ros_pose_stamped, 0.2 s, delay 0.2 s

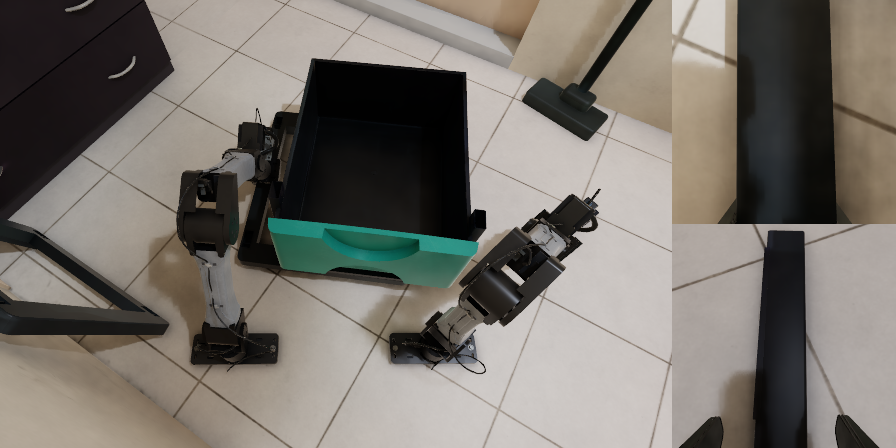R 259 -545 82, 39 -53 -75, -81 -59 -1, 65. L 489 188 22, 48 -8 -88, -14 -99 1, 41. Camera -179 -5 994, 46 0 -89, 0 -100 0
right_pose: {position: {x: 0.2586, y: -0.5448, z: 0.0824}, orientation: {x: 0.833, y: -0.427, z: 0.315, w: 0.158}}
right_gripper: {position: 0.0654}
left_pose: {position: {x: 0.4892, y: 0.1877, z: 0.0225}, orientation: {x: 0.966, y: -0.069, z: 0.248, w: 0.022}}
left_gripper: {position: 0.0410}

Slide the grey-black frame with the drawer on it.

right_pose: {position: {x: 0.2576, y: -0.5458, z: 0.0561}, orientation: {x: 0.836, y: -0.435, z: 0.295, w: 0.157}}
right_gripper: {position: 0.0660}
left_pose: {position: {x: 0.4798, y: 0.1940, z: 0.0238}, orientation: {x: 0.968, y: -0.080, z: 0.239, w: 0.019}}
left_gripper: {position: 0.0000}
